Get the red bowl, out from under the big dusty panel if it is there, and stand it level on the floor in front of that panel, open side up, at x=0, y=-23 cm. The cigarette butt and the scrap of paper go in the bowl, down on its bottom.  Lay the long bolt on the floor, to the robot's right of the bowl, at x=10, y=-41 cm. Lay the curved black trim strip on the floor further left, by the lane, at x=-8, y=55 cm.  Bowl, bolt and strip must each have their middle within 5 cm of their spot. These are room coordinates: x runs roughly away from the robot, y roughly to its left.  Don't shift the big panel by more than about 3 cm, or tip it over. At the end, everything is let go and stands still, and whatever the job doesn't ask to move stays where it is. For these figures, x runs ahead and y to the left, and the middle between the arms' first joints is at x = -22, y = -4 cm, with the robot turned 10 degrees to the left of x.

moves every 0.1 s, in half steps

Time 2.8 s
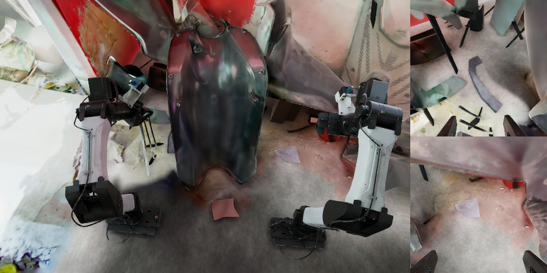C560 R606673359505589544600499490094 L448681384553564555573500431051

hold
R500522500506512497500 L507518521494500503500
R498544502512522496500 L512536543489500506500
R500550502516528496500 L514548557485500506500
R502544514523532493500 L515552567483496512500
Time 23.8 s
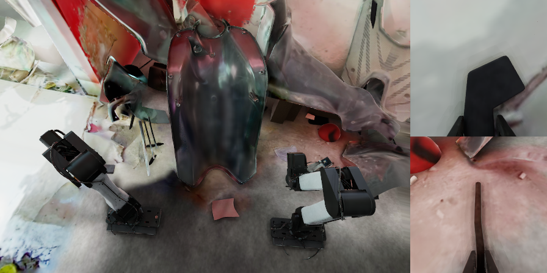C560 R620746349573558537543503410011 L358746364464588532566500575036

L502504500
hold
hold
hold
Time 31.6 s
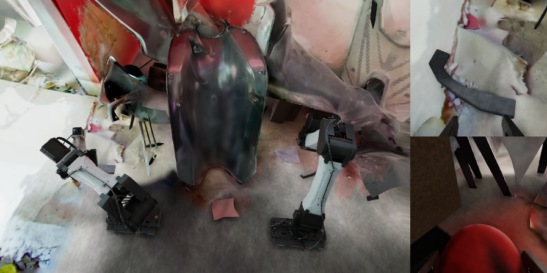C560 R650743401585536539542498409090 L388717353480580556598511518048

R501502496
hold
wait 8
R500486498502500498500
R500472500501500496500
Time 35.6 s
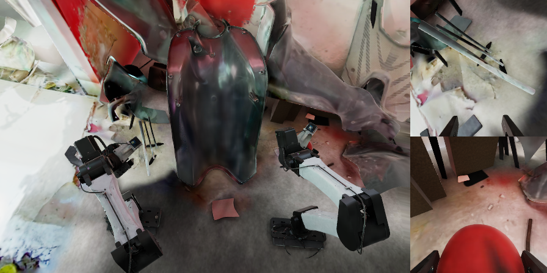C560 R599716367556558559574497433090 L431706350519575563561541432048

R458504441471492554500 L556482495501556510500
R463506448473494552500 L568472495508548503500
R466504456476496548500 L582460495514542496500
R467502462480496545500 L592450496517536490500
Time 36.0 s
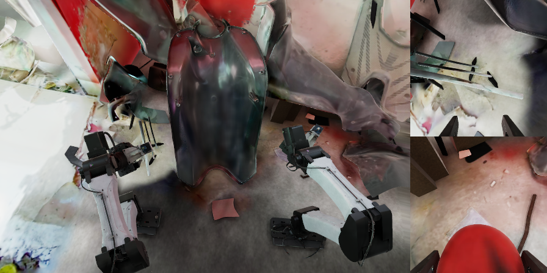C560 R595715361542574553574505433090 L439705350530575559542545421048

R465498464480496545500 L592448494522530485500
R464492469482496547500 L590450492524526483500
R466490472485496540500 L568460495520516485500
R464490473485498542500 L565478489518516485500
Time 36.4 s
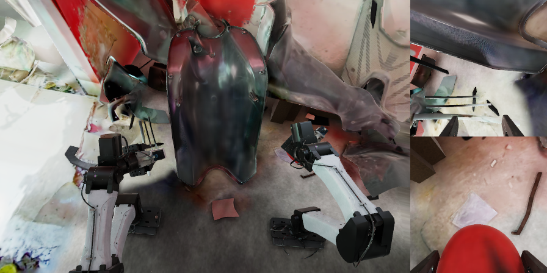C560 R593714356527586544571513431090 L456697347548564560526555421048

R462490469482498547500 L567490487520516485500
R467490476487498540500 L553492491517512488500
R460490475483498541500 L554488493520512487500
R454492472480498545500 L556488499525512489500
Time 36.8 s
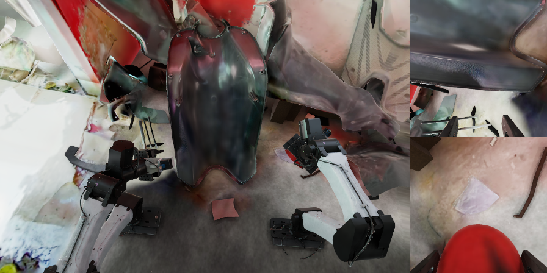C560 R591713353513592537566520428090 L467698343559556557516561423048

R461492479485498536500 L550492497521512489500
R458490475483498539500 L553492501523510489500
R454490470480498543500 L556488509527508488500
R459490477483498537500 L555490503525512489500
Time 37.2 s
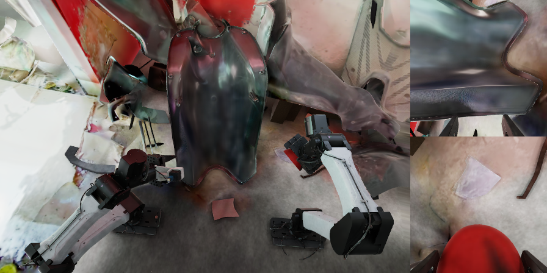C560 R588712350498596528560523424090 L477701339569550552505569427048

R452488474483498537500 L559490504527512488500
R445490469481498539500 L564486510529510488500
R450488470481500537500 L569488503527514490500
R445486469479502537500 L575492502525516493500
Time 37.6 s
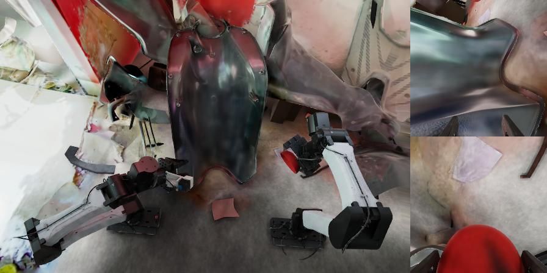C560 R583711347486597518556523420090 L487704337576544549498576434048

R441486466478502535500 L577492504529514494500
R439486464478500535500 L583492499531518494500
R432486461474502536500 L588492492531518494500
R426486457473500536500 L588486492533518492500
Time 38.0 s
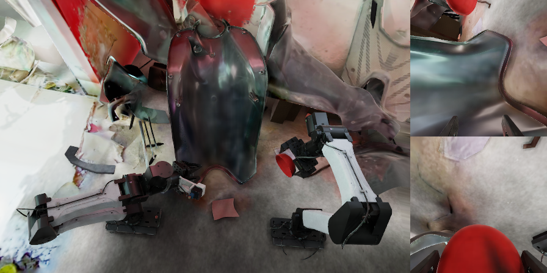C560 R577711343474596508550521416090 L499709334579542544487582444048

R421484456472500534500 L589484488533518490500
R419484452470502534500 L589484484537516487500
R418484448468504533500 L590482480537516487500
R421484450470506532500 L584480477536514485500
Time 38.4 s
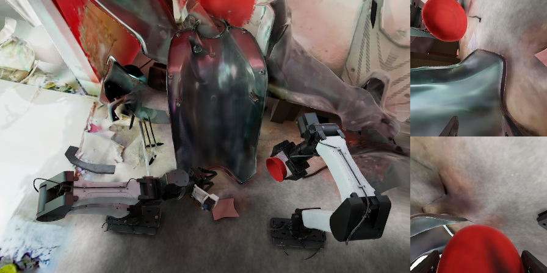C560 R567710338463593497548516413090 L512714330583540539477588457048

R424486448468508531500 L581476475538514483500
R428488445466510531500 L579474473538514481500
R432494444466510529500 L575474474536512481500
R447496451469508524500 L556470482526508482500
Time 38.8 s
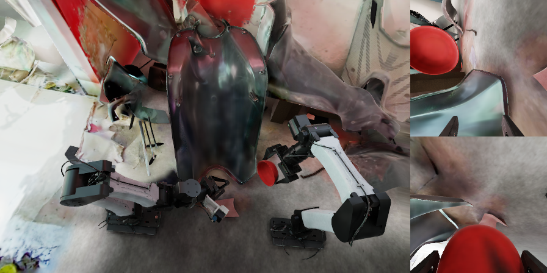C560 R559709334454588488543511410090 L522719324586536536473593474048

R457498453473508522500 L549462485524506481500
R464496458477508521500 L547458486521504479500
R466498458476506519500 L548468483520504483500
R467494464480504519500 L545472486516504486500
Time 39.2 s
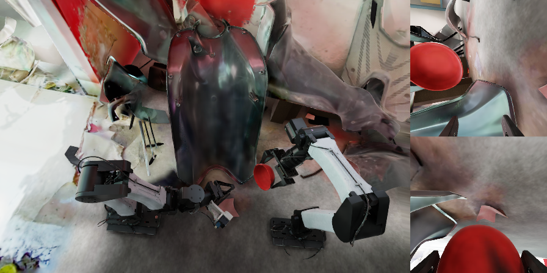C560 R556710330449584483538505408090 L527720321588530536474595484048

R469492468484502518500 L539466491514504484500
R474494469486502518500 L535466491510502485500
R476494469486502516500 L533472490510502487500
R476494471488502516500 L533476488509502489500
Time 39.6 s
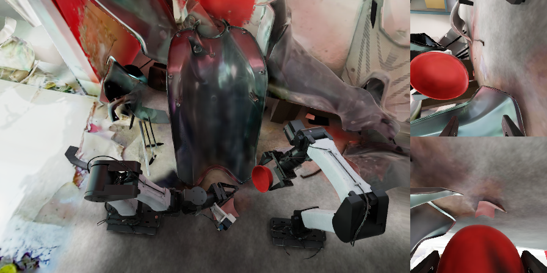C560 R554710328446582480536501407090 L530719320590526535476597490048

R474492471490502515500 L533480488509502491500
R476492473490500515500 L527480490507502491500
R479492477492500515500 L524478495505502491500
R481492480494500513500 L518480498503500492500
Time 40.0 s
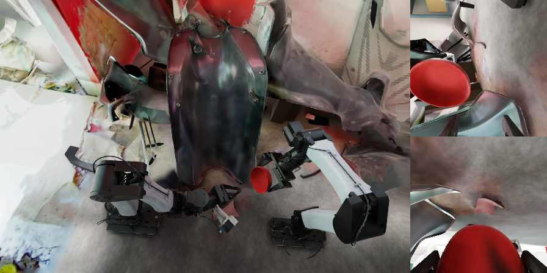C560 R553710327444580479535500406090 L532719319590525535476597493048

R483492480494498513500 L516480498501500492500
R483492482496498513500 L516482498501500492500
R485492480496498513500 L516484498501500492500
R488492483495498511500 L514486498501500494500
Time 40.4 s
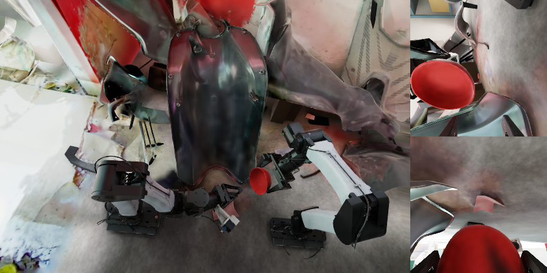C560 R552710326442578478534500406090 L533717319591522535478597494048

R490492489497498506500 L508490497
R495496493 L504494499
R497498494
hold
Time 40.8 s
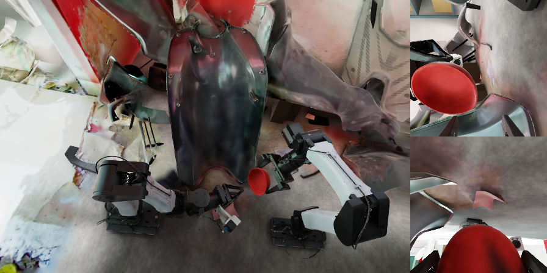C560 R551709325440576478535500406090 L534716319591521535480598494048

hold
hold
hold
hold
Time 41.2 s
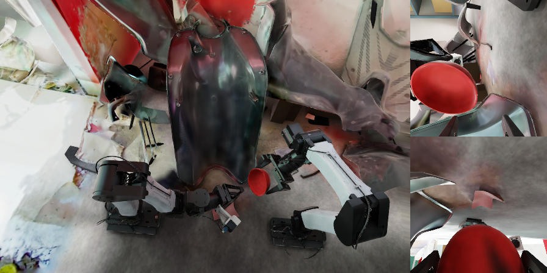C560 R551709325440576477535499406090 L534716319591521535480598494048

hold
hold
L521504509501502494500
L538504515503504490500
L542504515502506488500
